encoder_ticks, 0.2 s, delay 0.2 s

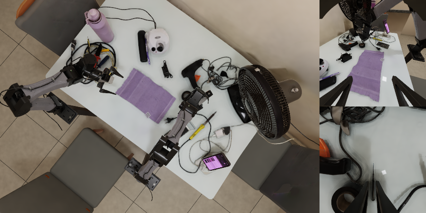R joints 4 130 98 -34 11 22, 527 -297 23, 41 -14 -90, -35 -94 -1, 17. L joints -16 82 50 -4 53 29, 313 81 194, 24 -90 -37, -96 -27 2, 91. Camera 296 -205 1320, 6 4 -100, 62 -79 0
2097,3526,3164,1663,2168,2299,17,1863,2980,2616,2004,2648,2382,91

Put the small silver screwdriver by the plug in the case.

2102,3528,3140,1669,2172,2309,16,1863,2980,2616,2004,2648,2382,92
